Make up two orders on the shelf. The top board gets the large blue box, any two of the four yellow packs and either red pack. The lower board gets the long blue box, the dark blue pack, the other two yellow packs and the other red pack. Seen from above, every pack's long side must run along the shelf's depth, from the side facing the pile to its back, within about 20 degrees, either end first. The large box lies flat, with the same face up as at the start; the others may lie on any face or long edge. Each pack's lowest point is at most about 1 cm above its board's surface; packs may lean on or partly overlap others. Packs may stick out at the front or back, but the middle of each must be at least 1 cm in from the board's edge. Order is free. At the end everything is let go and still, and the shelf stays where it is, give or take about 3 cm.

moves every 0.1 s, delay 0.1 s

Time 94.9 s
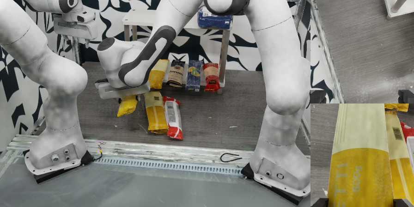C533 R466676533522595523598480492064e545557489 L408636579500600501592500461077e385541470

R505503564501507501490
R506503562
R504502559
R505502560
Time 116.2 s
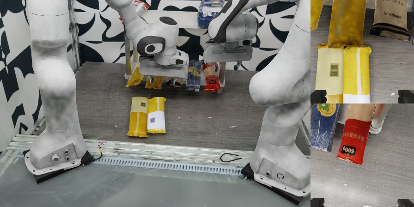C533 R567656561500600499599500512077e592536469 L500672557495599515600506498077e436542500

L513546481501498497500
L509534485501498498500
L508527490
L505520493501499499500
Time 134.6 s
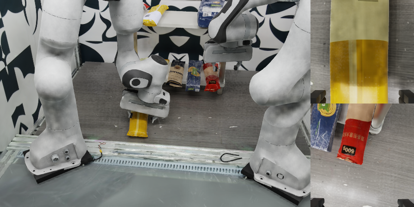C533 R567656561500600499599500512077e592536469 L476699531474596503596526500078e450548500

L497507498
L499506499
L499504500
L500504500
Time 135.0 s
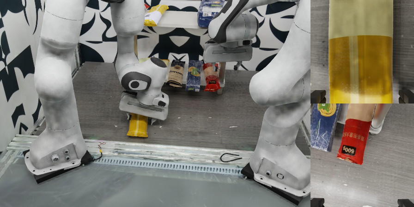C533 R567656561500600499599500512077e592536469 L475701530473596503596527499078e452549500

L500505500
L500505500
L500505500
L500504500
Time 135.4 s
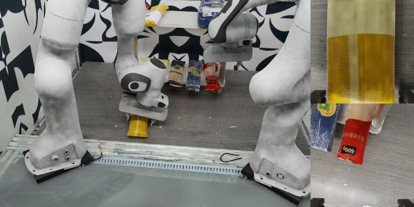C533 R567656561500600499599500512077e592536469 L475702530473596503596527499078e453550500

L500504500
L500505500
L500500500
hold
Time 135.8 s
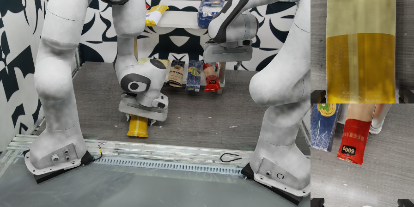C533 R567656561500600499599500512077e592536469 L475703530473596503596527499078e453550500

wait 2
L498499500
L496499500
L494499500500501498500
L493501500500501496500
L494504501500501491500
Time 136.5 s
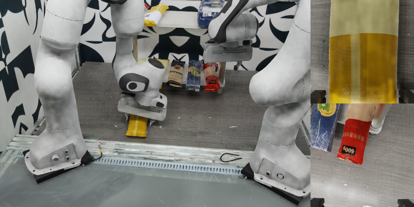C533 R567656561500600499599500512077e592536469 L474702530475597504597525499078e453549501

L496506501499502488500
L498507501499502488500
L499507500499501489500
L501505499500500494500
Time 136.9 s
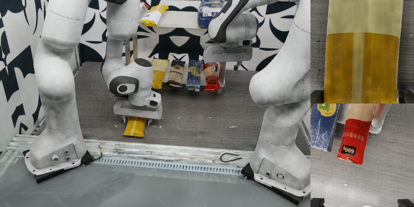C533 R567656561500600499599500512077e592536469 L472704531490599503599510497078e452550505

L500503499
L502501499
hold
L500501501500500500460
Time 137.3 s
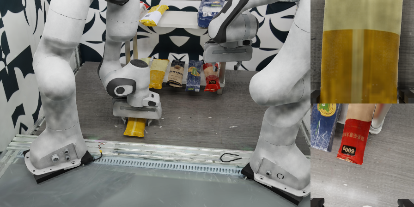C533 R567656561500600499599500512077e592536469 L472705530494600503600506497078e453552507

L500501501500500500460
L501501500500500500460
L501501500500501500460
L501501500500501500460
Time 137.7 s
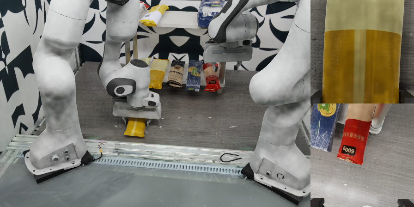C533 R567656561500600499599500512077e592536469 L472705530494600503600506497072e453552507

hold
hold
L505498495
L509494489
L515487480
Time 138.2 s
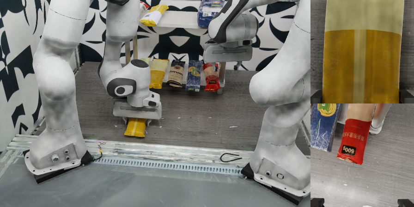C533 R567656561500600499599500512077e592536469 L473705529494600503600506496072e452551506

L518481476
L516468478500501499490
L514458483500502498490
L508451491500503497490
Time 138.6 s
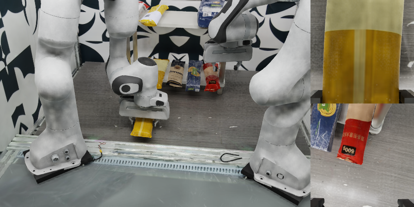C533 R567656561500600499599500512077e592536469 L481696521495600504600506494072e445545498

L504451496500504498490
L501466499500503499490
L501476499
L500491499
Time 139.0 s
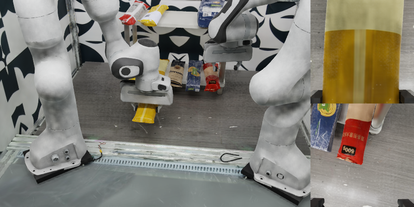C533 R567656561500600499599500512077e592536469 L484679519498600504600503491072e423537491

L499497499
hold
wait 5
L501489501500501499490
L502479502
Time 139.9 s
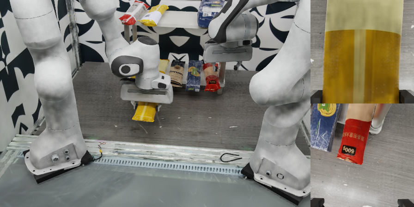C533 R567656561500600499599500512077e592536469 L484677519498600504599503490072e419536490

L503462504
L504454505
L506444507500501500490
L507440507
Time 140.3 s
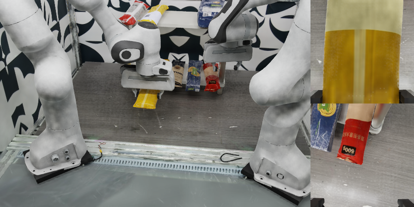C533 R567656561500600499599500512077e592536469 L485661520499600504599501489072e402536485

L507437506
L507436506499501501490
L508437507500502500490
L508437507
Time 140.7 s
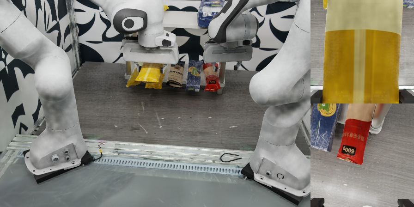C533 R567656561500600499599500512077e592536469 L488635523500600504599500488072e386540480

L509440513
L510441518499502501490
L514453535
L516463546499502500490
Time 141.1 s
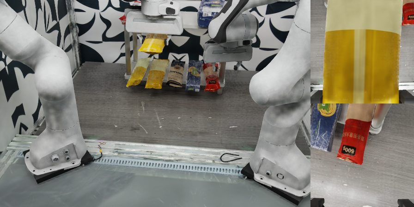C533 R567656561500600499599500512077e592536469 L492610530501600505599500486072e384540479

L518483558
L517494560
L517503560500501500490
L518505561
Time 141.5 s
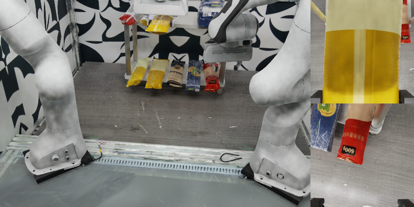C533 R567656561500600499599500512077e592536469 L499604557501600505599500485072e401537486

L518505560499502499490
L517504559
L517504554
L515504549500502500490
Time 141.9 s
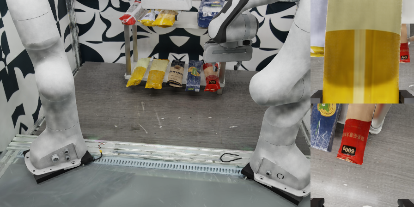C533 R567656561500600499599500512077e592536469 L504607579502600505599499484072e417537494

L513507540
L511511534
L508516523
L507518517
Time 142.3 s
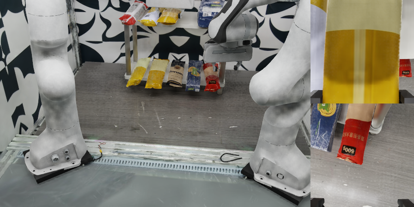C533 R567656561500600499599500512077e592536469 L508611595502600505598499483072e430540501

L505515508
L503511505
L502504502
L502501501
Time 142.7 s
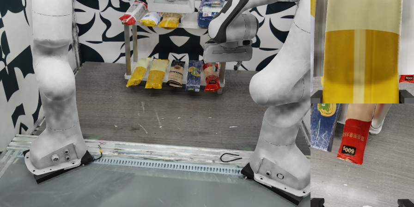C533 R567656561500600499599500512077e592536469 L509617599502600505598499482072e435542503

L502500500
L502500500
L502500500
L502500500
hold
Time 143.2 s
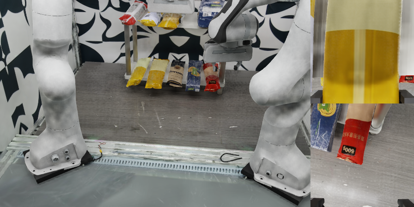C533 R567656561500600499599500512077e592536469 L509617599502600505598499482072e435542504

hold
hold
hold
L500503500500500499514
L500505500500500499507
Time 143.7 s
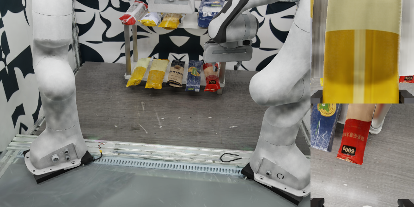C533 R567656561500600499599500512077e592536469 L509617599502600505598498482072e435542504

L500505500500500500507
L499502500
L499492499
L498483498
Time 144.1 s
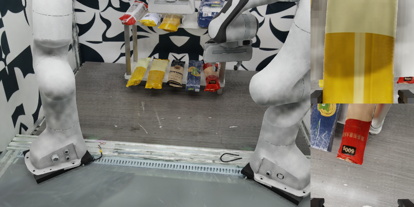C533 R567656561500600499599500512077e592536469 L509617599503600505598498482077e434542503

L497467492501500501500
L495459486503499501500
L494459477506499500500
L493464472508499500500
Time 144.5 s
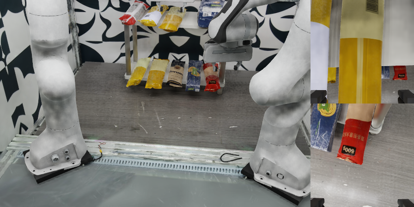C533 R567656561500600499599500512077e592536469 L509602596504600509598498482077e429540500

L494475474507499500500
L495480479506499500500
L496489487504499501500
L497492489
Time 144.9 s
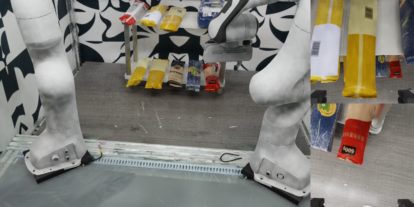C533 R567656561500600499599500512077e592536469 L507589587505598518599498483077e418537494

L498498494
L499502498
L499504499
L499504499
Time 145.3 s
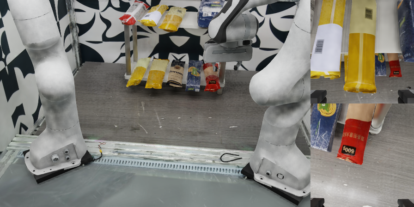C533 R567656561500600499599500512077e592536469 L507587585504598519599499483077e416536493

L500502500
hold
hold
hold
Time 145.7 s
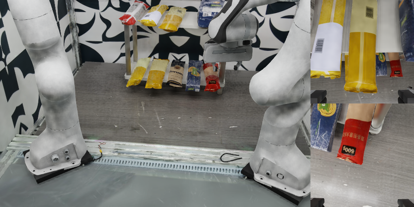C533 R567656561500600499599500512077e592536469 L506588585504598519599500483077e416536493

hold
hold
hold
hold
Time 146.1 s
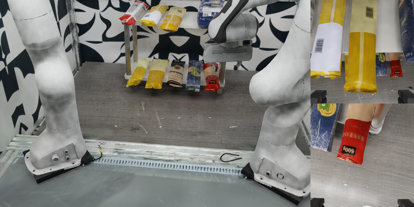C533 R567656561500600499599500512077e592536469 L507588585504598519599500484077e416536493

hold
hold
hold
hold
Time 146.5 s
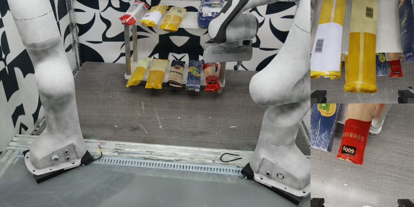C533 R567656561500600499599500512077e592536469 L507588585504598519599500484077e416536493

hold
hold
hold
hold
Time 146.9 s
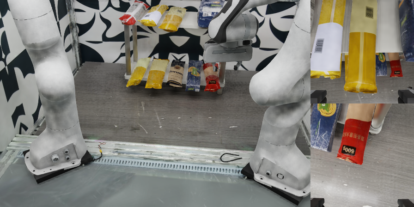C533 R567656561500600499599500512077e592536469 L507588585504598519599500484077e416536493

done
